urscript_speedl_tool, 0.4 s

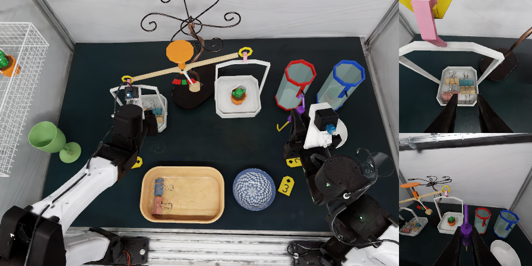R 184 557 275, -13 9 99, 99 0 13, 14. L -216 738 388, 1 56 83, 100 -3 0, 31. Camera 876, -6 92 39, 100 7 0

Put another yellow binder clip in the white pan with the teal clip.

speedl(in_tool([0.000, 0.000, 0.000, 0.00, 0.00, 0.00]), a=5) # right
rq_move(255) # right
speedl(in_tool([-0.011, -0.004, -0.059, 0.01, 0.02, 0.00]), a=5) # left
rq_move(165) # left
